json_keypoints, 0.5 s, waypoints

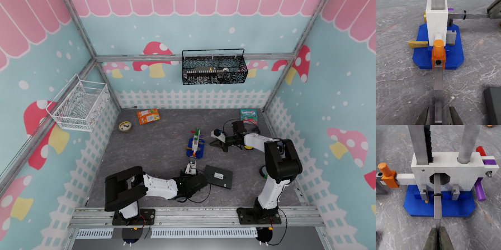R 366 -105 83, 14 84 -52, 99 -16 1, 5. L 229 19 61, 85 -16 -50, -19 -98 0, 22. Camera -125 46 876, 63 -1 -78, -1 -100 0
{"right": {"points": [349.2, -205.6, 145.0, 354.0, -102.5, 82.6, 378.8, -106.6, 82.8]}, "left": {"points": [126.8, 38.5, 120.9, 224.6, -1.6, 60.6, 232.6, 39.2, 60.7]}}

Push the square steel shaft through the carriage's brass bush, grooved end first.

{"right": {"points": [347.8, -205.6, 142.0, 357.9, -104.2, 77.9, 377.6, -107.8, 78.3]}, "left": {"points": [126.9, 38.5, 121.4, 224.6, -2.1, 60.9, 233.0, 39.7, 61.4]}}
